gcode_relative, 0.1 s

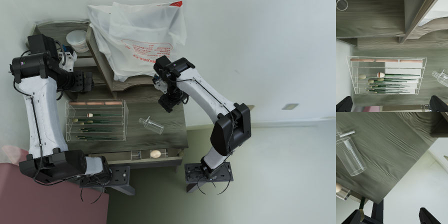R 255 -81 176, 9 -1 -100, 65 -76 6, 72. L 279 274 300, 45 -1 -89, 0 -100 1, 95. Camera -148 -31 858, 48 -3 -88, -4 -100 1

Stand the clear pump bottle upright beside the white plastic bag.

T1 G91 G1 X-2.7 Y11.0 Z-7.6 A-0.6 B1.2 C2.1 S70.7
